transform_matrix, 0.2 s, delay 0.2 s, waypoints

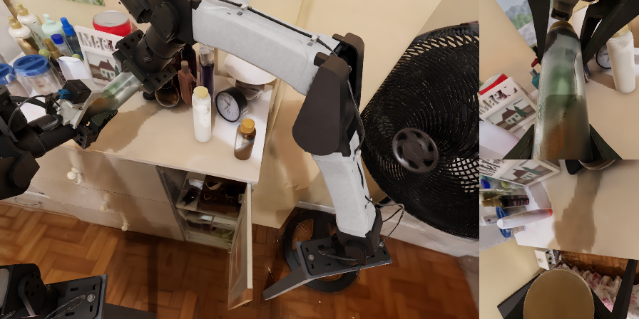R 387 121 210, 36 54 -76, -46 -61 -65, 46. L 351 189 171, 75 -63 -19, -64 -62 -46, 46. Camera -82 5 557, 55 -18 -82, -18 -98 9
right matrix: 0.810 -0.460 0.364 0.387 -0.586 -0.609 0.535 0.121 -0.025 -0.646 -0.763 0.210; gripper: 0.046
left matrix: -0.171 -0.640 0.749 0.351 -0.464 -0.619 -0.634 0.189 0.869 -0.456 -0.191 0.171; gripper: 0.046

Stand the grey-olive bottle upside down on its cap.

right matrix: 0.810 -0.462 0.362 0.387 -0.587 -0.615 0.527 0.121 -0.021 -0.640 -0.768 0.210; gripper: 0.086
left matrix: -0.177 -0.641 0.747 0.350 -0.455 -0.620 -0.639 0.187 0.873 -0.453 -0.182 0.171; gripper: 0.002
